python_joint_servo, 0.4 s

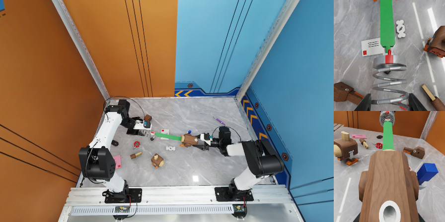R joints 6 95 26 36 -69 -42, 280 -115 92, 20 96 -20, 97 -16 18, 52. L joints -3 94 86 -76 33 99, 308 199 182, 6 -54 -84, -96 19 -19, 47. Camera -113 53 892, 63 0 -78, -1 -100 -2
right.servo_j([0.108, 1.655, 0.455, 0.636, -1.204, -0.729])
right.gripper.move(0.052)
left.servo_j([-0.053, 1.643, 1.494, -1.320, 0.572, 1.736])
left.gripper.move(0.047)

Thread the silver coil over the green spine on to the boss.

right.gripper.move(0.012)
left.servo_j([-0.134, 1.609, 1.455, -1.232, 0.558, 1.628])
left.gripper.move(0.003)
